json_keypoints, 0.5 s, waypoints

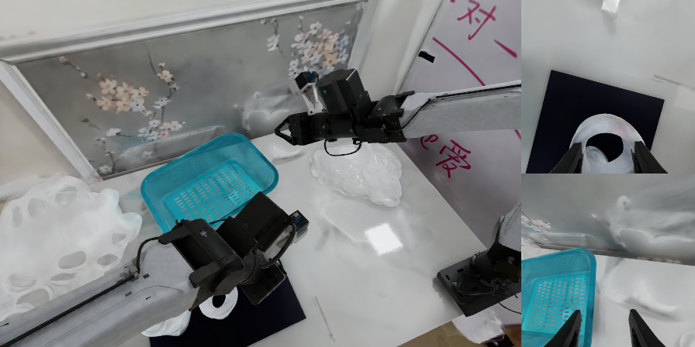R 425 -114 148, 67 45 -59, 27 -89 -37, 47. L 145 44 110, 11 -37 -92, -96 -29 0, 43. Camera -12 114 655, 54 -20 -82, -35 -94 0
{"right": {"points": [344.8, -168.2, 218.7, 415.8, -84.1, 160.4, 434.1, -143.2, 135.5]}, "left": {"points": [132.0, 89.0, 220.4, 114.5, 35.2, 109.8, 175.2, 53.4, 109.6]}}

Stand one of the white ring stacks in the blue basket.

{"right": {"points": [335.2, -186.9, 219.5, 404.3, -104.5, 156.6, 422.1, -164.8, 132.9]}, "left": {"points": [132.8, 90.9, 226.1, 117.5, 36.8, 116.1, 173.6, 53.8, 115.6]}}
